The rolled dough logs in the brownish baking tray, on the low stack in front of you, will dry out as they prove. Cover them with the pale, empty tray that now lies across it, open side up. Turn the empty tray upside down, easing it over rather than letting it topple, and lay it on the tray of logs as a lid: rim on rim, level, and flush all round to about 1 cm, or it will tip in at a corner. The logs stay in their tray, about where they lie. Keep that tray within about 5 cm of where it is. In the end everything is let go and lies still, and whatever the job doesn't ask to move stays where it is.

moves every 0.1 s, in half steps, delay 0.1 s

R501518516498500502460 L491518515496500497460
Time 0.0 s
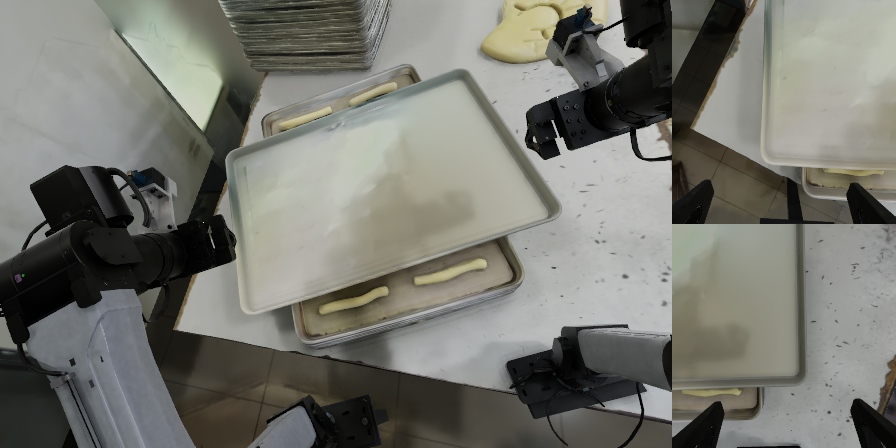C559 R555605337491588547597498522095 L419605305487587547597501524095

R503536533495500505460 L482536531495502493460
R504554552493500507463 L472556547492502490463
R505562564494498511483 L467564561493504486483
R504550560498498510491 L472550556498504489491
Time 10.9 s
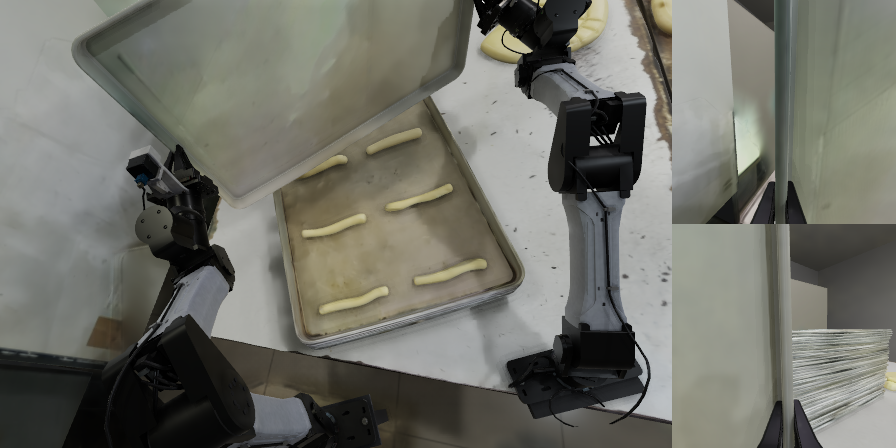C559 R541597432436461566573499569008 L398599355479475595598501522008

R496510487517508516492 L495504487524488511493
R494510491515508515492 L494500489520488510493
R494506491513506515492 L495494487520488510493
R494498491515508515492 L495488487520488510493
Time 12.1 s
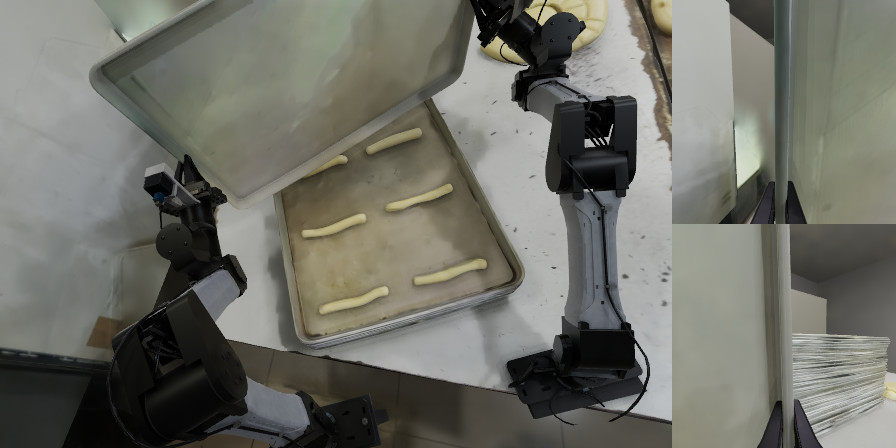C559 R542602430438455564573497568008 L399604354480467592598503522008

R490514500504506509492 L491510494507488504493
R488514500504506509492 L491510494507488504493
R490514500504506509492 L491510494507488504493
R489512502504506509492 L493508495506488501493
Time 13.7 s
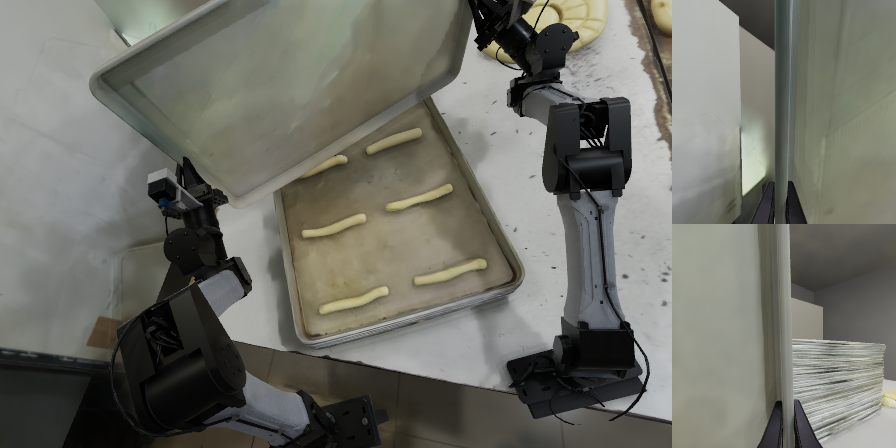C559 R541602429441451564575497567009 L398604353476462590596502526009

R496510507 L499508504
R496510507496502501540 L499508504
R496510507496502501540 L499508504
R500516510492500498530 L498508502
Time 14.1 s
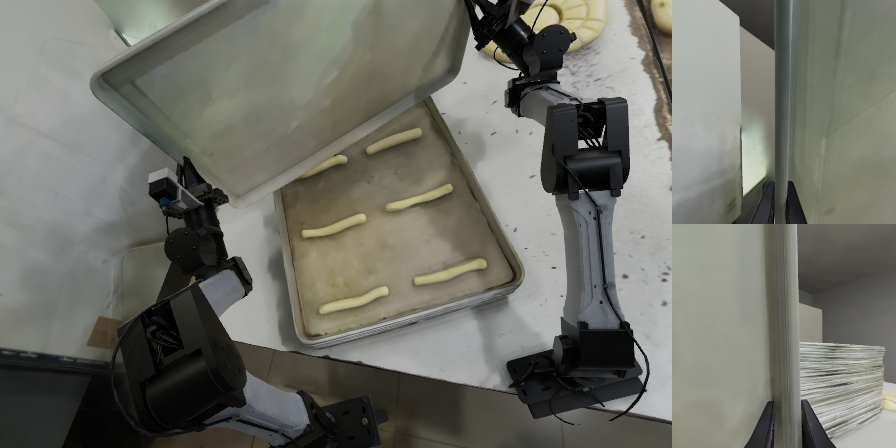C559 R537600428443446562575497566047 L398604354476462589596503527009

R529528518487502493500 L494508501
R528530514487500491500 L496506501
R524528515487500491500 L496506501
R522524515489502494500 L494506501
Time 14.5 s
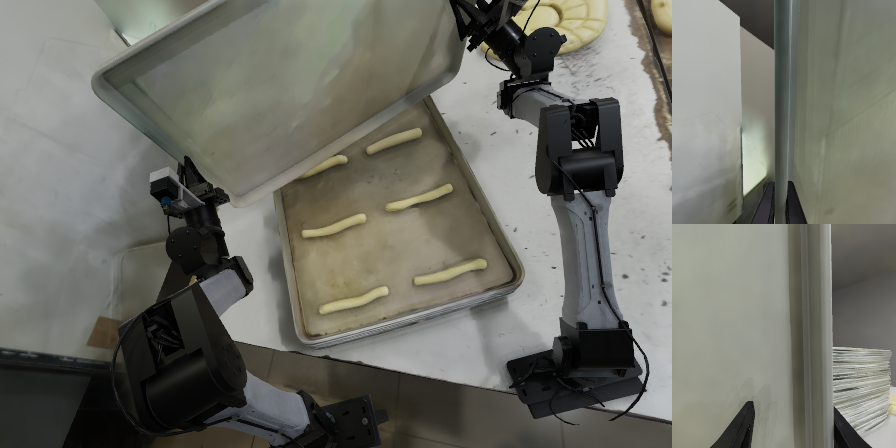C559 R537601428441449562574497567050 L398604354476462589596503527009

R516518511493502496500 L494506501
R529512467482502490500 L498506502
R542508425471502484500 L498506502
R520452410457494510500 L498506500
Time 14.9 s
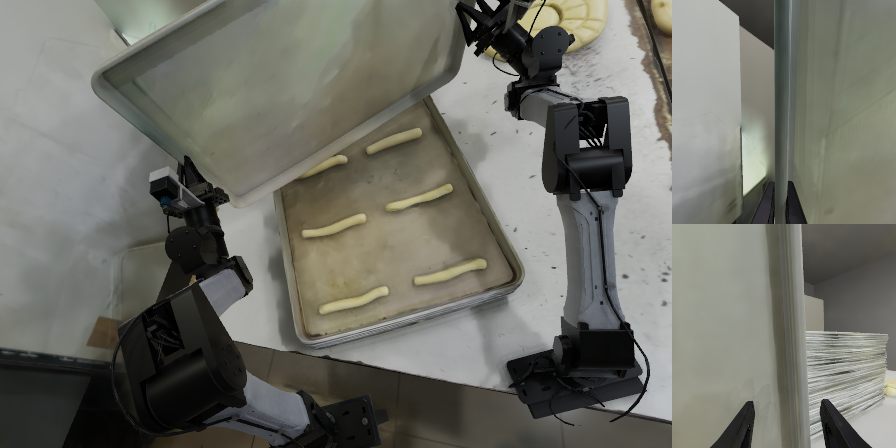C559 R541611426439462570574506567050 L398604354476463590596503527009

R490366416460490537500 L498506500
R456332434455488560500 L500506500
R438354445442486576500 L498506500
R441390460429486582500 L498506500
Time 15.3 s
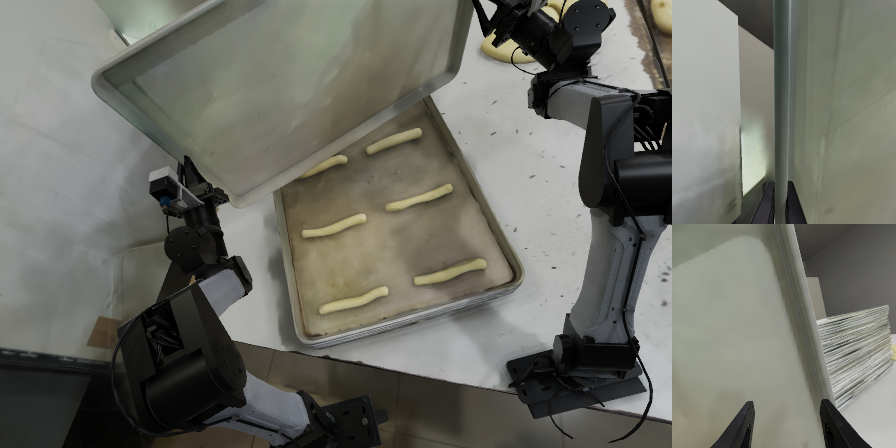C559 R539587412442465574567531567050 L398604354477463590596503526009

R457414471420488582500 L498506500
R468426477421490580500 L498506500
R472424478423492578500 L498506500
R468414475430492574500 L498506500
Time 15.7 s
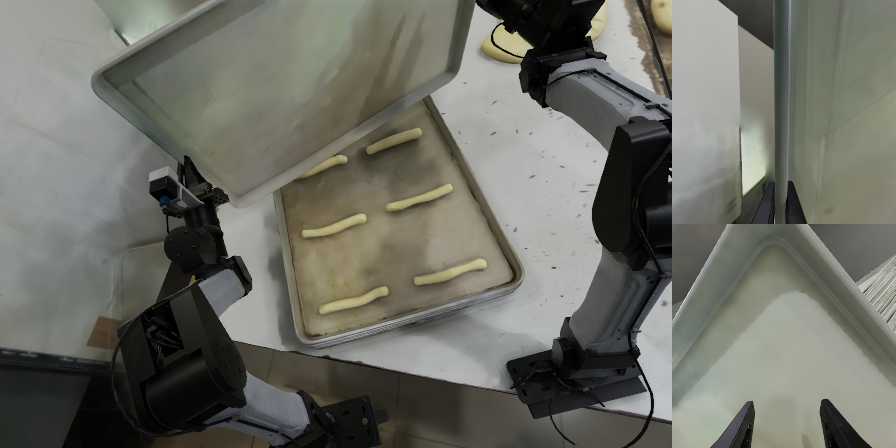C559 R531573407448474581543575551050 L398604354477463590596503526009

R467408471437492571500 L498506500
R472414468442494564500 L498506500
R474426468445494560500 L498506500
R477438473451496553500 L500506500
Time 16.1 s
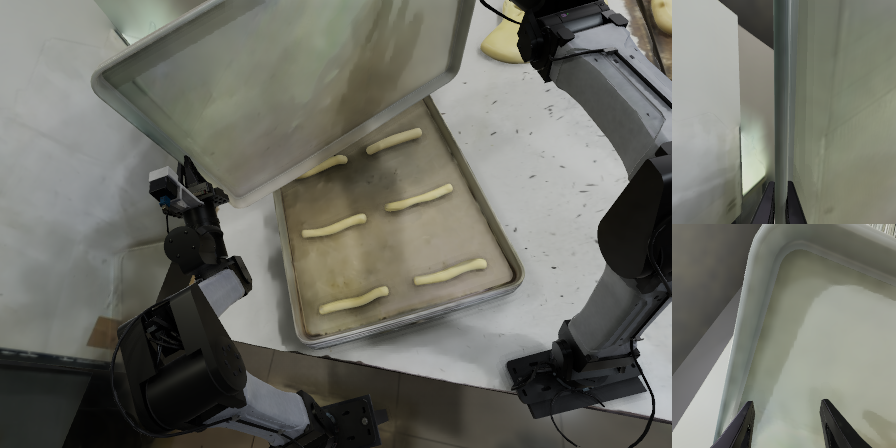C559 R525559402450483585515595528050 L398604354477463590596503526009

R476444475454496548500 L498506500
R473460505469498534500 L498506500
R468476538481500523500 L498506500
R463504570487502512500 L500506500
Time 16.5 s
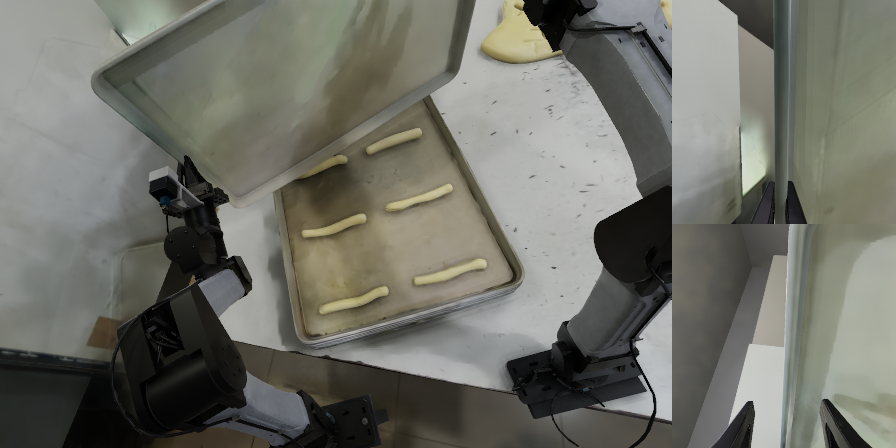C559 R521546398451485586496599515050 L398604354477463590596503526009

R462532588485504505500 L500506500
R470536567487504504500 L500506500
R482518539493504503500 L500506500
R491500515 L500506500
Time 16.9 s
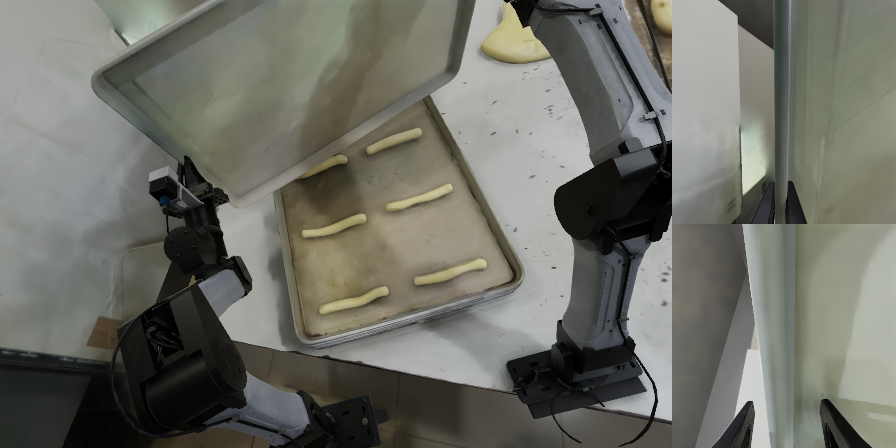C559 R517553410451492587496600506050 L398604354477463590596503526009

R495484505505502503500 L500506502
R493488505505502503495 L500506502
R492496509504502503495 L500504502
R492496509504502503493 L500504502
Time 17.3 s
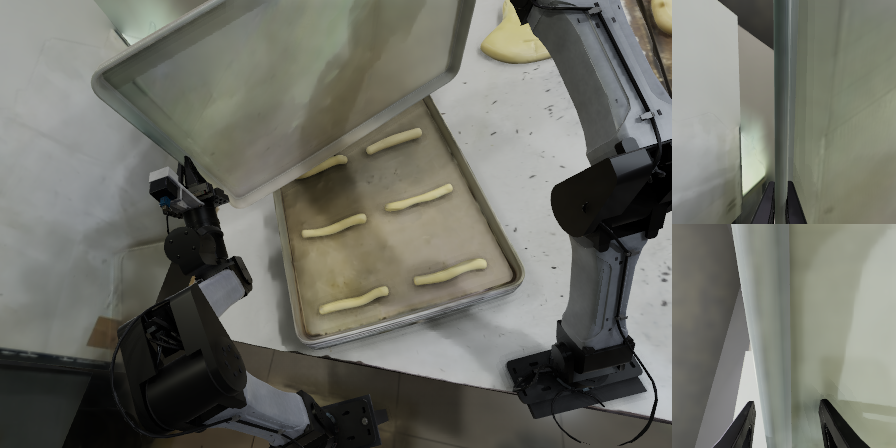C559 R517552409452492587496600507046 L398604354477463590596503526009

R492496509504502503493 L500504502
R493496507504500503493 L500504502
R495496507504500503493 L500504502
R495494503504500503493 L500506502
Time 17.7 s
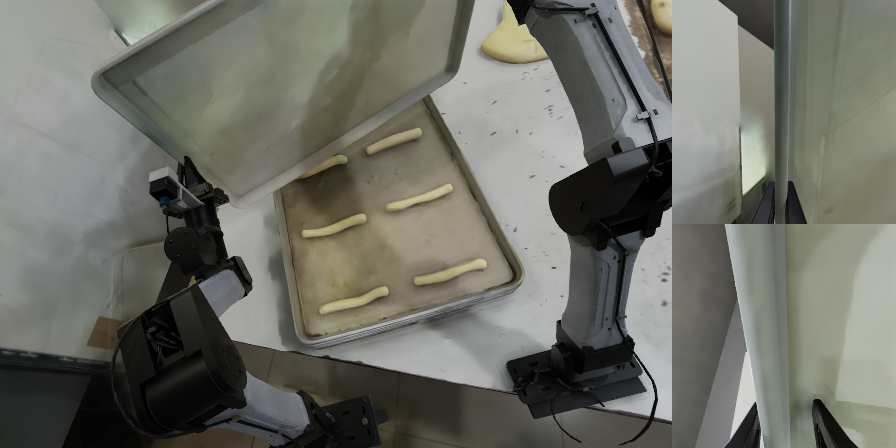C559 R516552410452492588495600506036 L398604354477463590596503526009

R498492502504500503493 L500504502
R498490500504500501493 L500504502
R498492498504500501493 L500504502
R500496500502500500493 L500504502
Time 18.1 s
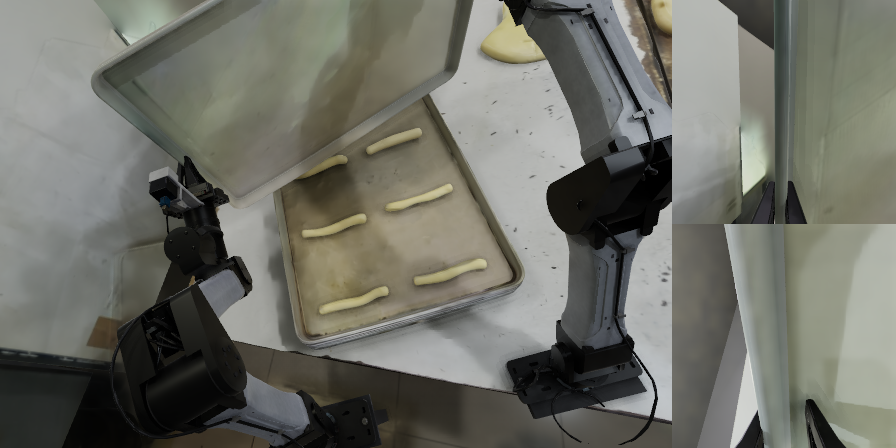C559 R516551410453490588494600508026 L398604354477463590596503526009

R500500500502500500493 L500504502
R500502500500500500493 L500504502
R500504500498500500493 L500504502
R500506500498500500493 L500504502
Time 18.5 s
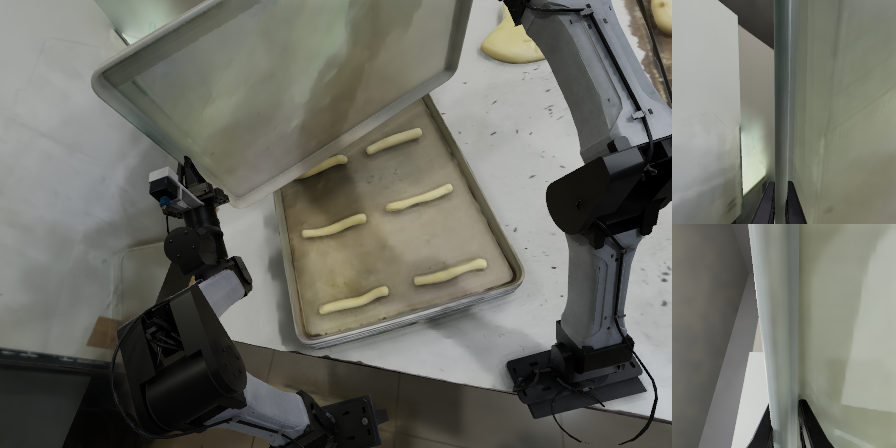C559 R516550410453489587494599510016 L398604354477463590596503526009

R500508500498500500494
R500510500496500499495
R500510500494500499495
R502510500494500499495
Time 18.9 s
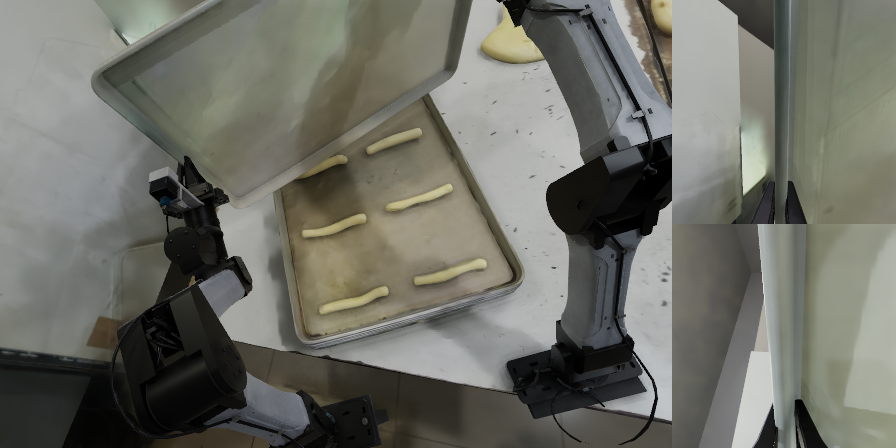C559 R516550410453487587494599511013 L398604354477463590596503526009

R502510500494500499506 L500504502
R500510500
R500510500
R500510500
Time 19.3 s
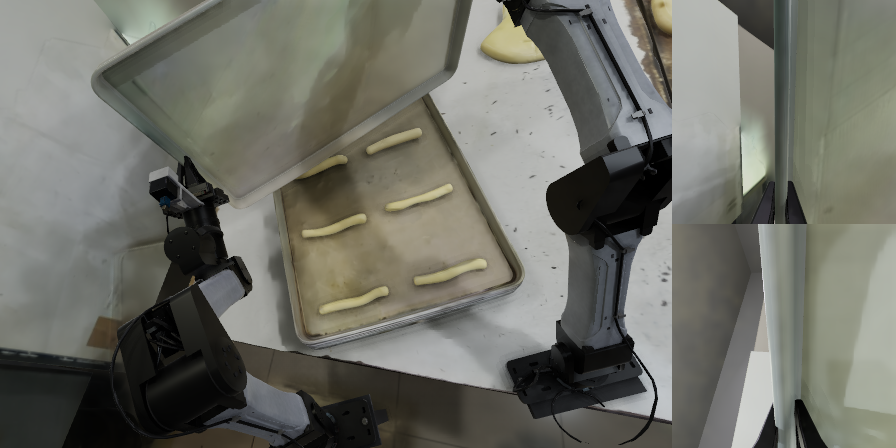C559 R516550410453488587494599511013 L398604354477463590596503526009

R502510500
R500510500
R500508500
R500508502
R500508502
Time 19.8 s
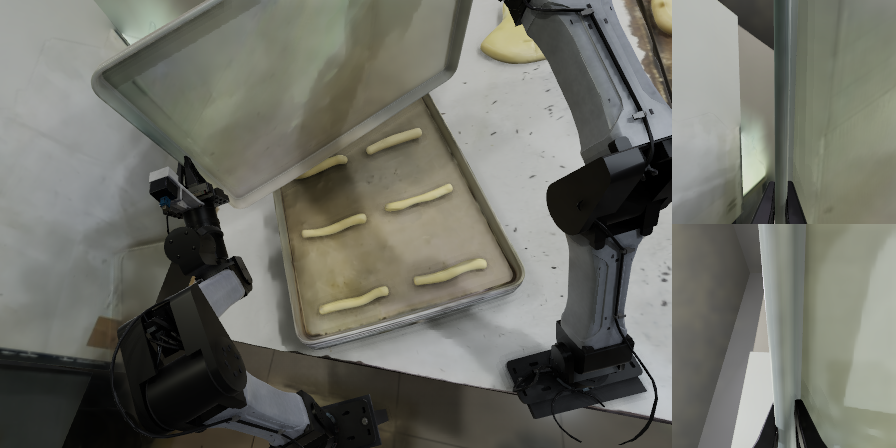C559 R516550410453489588494599510012 L398604354477463590596503526009

R499508504
R499508504
R499508504
R499508504
R499508504 L500500500500500500538
R499506504 L500502500500500500538
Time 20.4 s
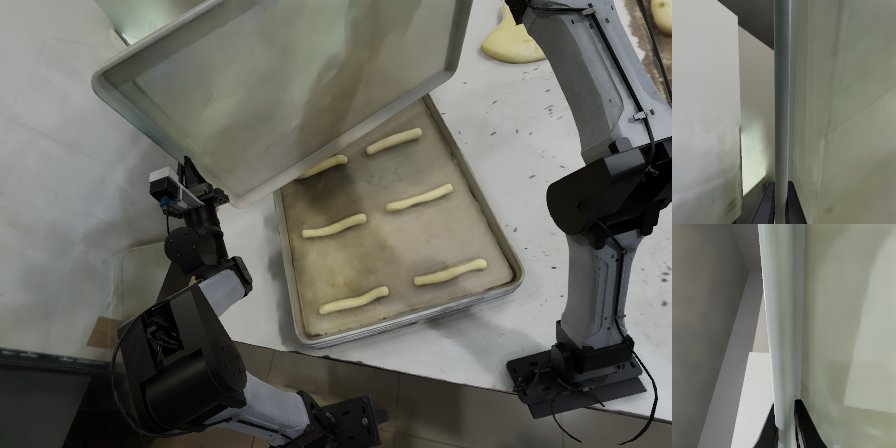C559 R516550410453489588494599509012 L398606354476465591596504527019

R501506504 L500492498504502499527
R499506504 L507452487518502502500
R499506504 L507434483524502505500
R499506504 L507434483524502505500
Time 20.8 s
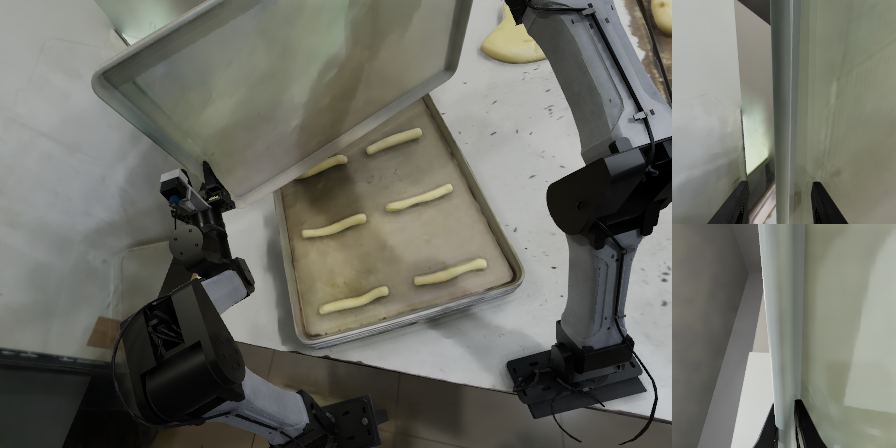C559 R516550410453489588494599509012 L397613356475473593596504527045

R505510493 L523438458522502504500
R511514484 L536446434518502504500
R513516478 L542458423514502503500
R514516472 L518474420510502502500
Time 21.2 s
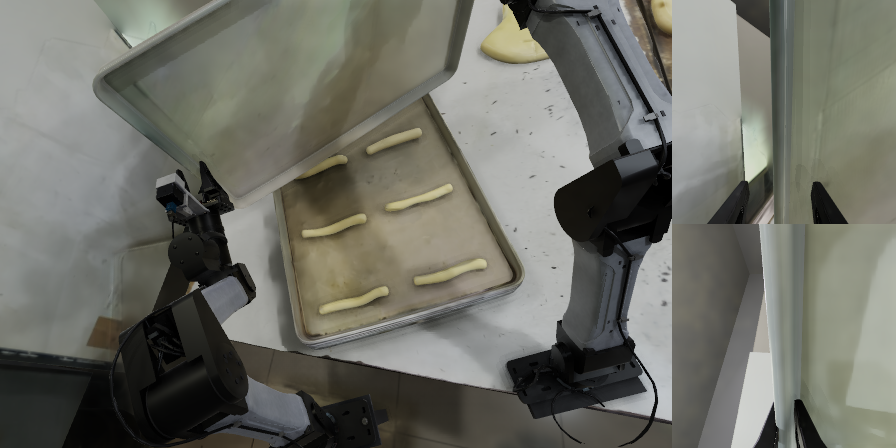C559 R518550407454489588494599509012 L401606348476466591596504527045

R517520469 L491488421
R520522463 L472500415
R509520473 L482500439
R513524468 L477496453502508500500
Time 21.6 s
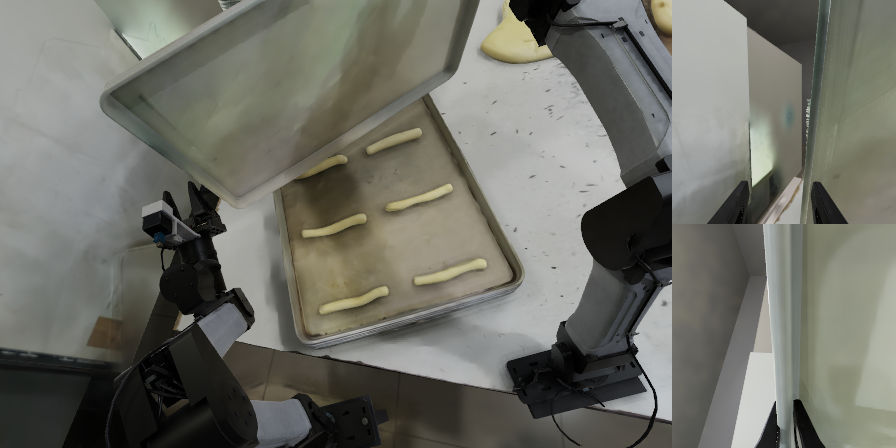C559 R522552400455489588494599509010 L396605335473464589595503531045

R517528458500494500506 L463496460502510500500
R524534444 L444502452500508500500
R514526460 L464502466500508498500
R514532462498494500500 L466518487489510494460
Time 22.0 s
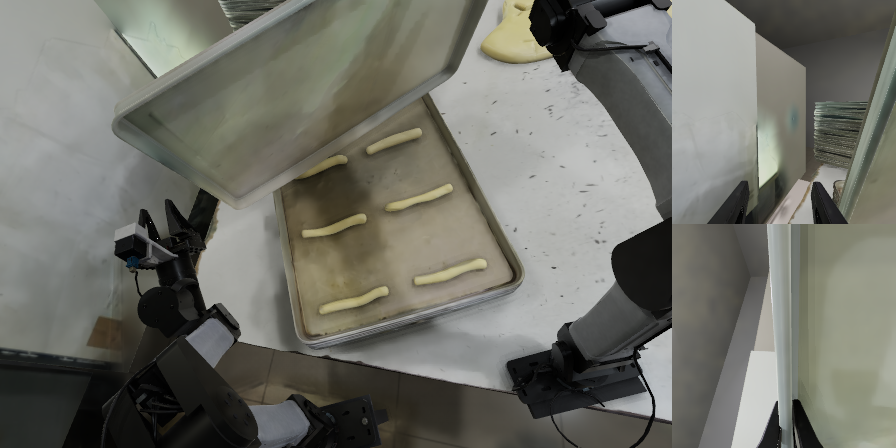C559 R527555392455490589494599509008 L388603327472462588595503531045

R517532456500496500506 L453534499480510488460
R523532435502494500500 L431548500473508484477
R512508441506492501500 L440548504475506483500
R511498437511490504500 L464560519470506478500
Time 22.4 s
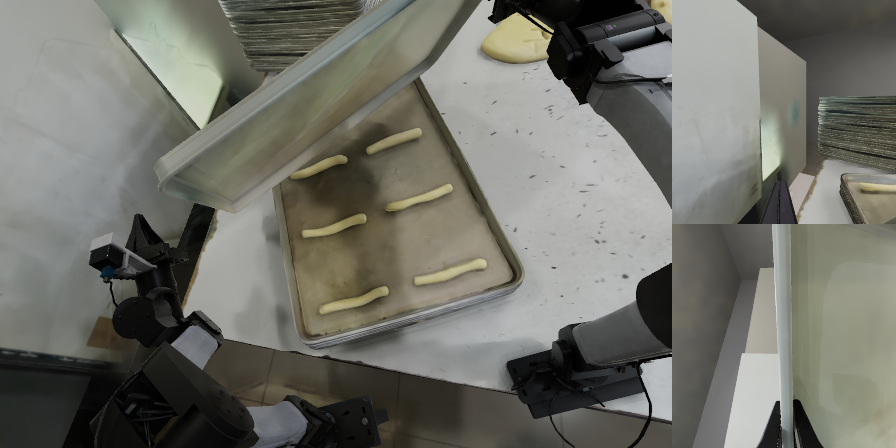C559 R532565387456494590496600505010 L379605325472469591595503530000

R509508433511488504506 L482564531468506477500
R507506434511488504500 L486554528471504480500
R503514435509486504500 L487548526471502484500
R498524436511484504506 L487546526468500485500
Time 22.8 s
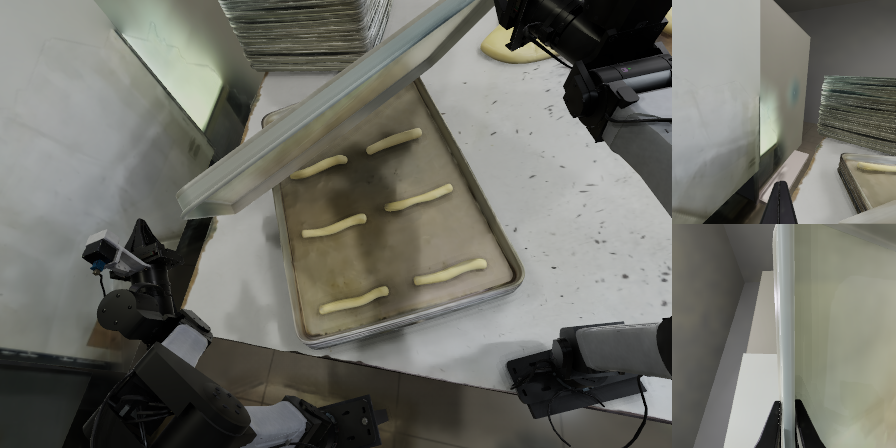C559 R537571380458491590495600508011 L376613328471485594596496529000

R496524440509484504500 L491536523472500488500
R494530440508484502500 L491534523472500488500
R491540443506482501500 L489538522470498488500
R488542447504480499506 L489536522472498488500
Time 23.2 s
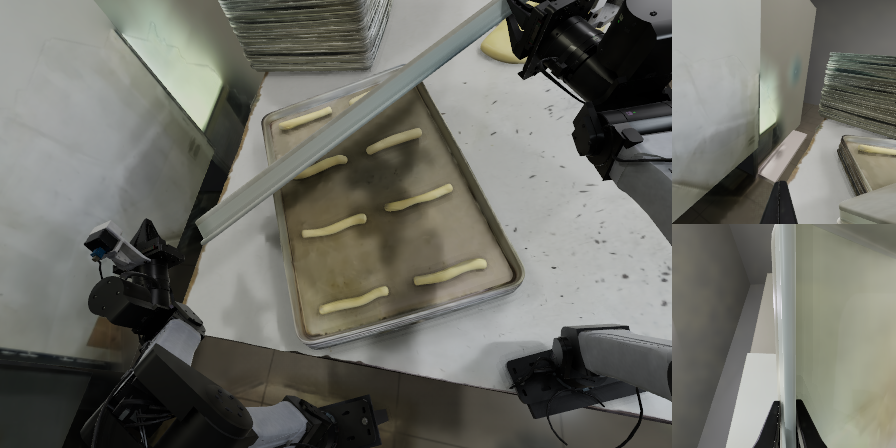C559 R542578372459487590492599511013 L374618331471499596595494529000

R489544441499480496514 L490536520470496488500
R490548437495480493513 L488540520470496488500
R491534431500480492508 L488540520470496488500
R502468421522486490513 L486544520470496488500
